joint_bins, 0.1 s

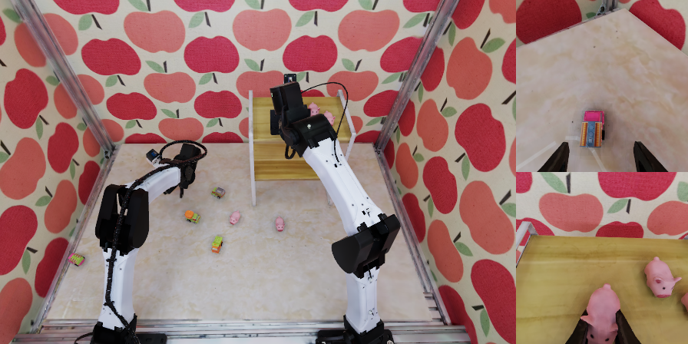R joints 26 115 133 -52 26 13, 511 -138 368, 86 -8 -51, -5 -100 6, 23. L joints -14 132 101 -37 -46 -61, 526 294 71, 45 63 -64, 82 -57 2, 60. Camera -110 -40 890, 63 -1 -78, -2 -100 0

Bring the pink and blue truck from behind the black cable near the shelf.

128 128 127 129 128 128 51 128 128 128 127 127 128 167
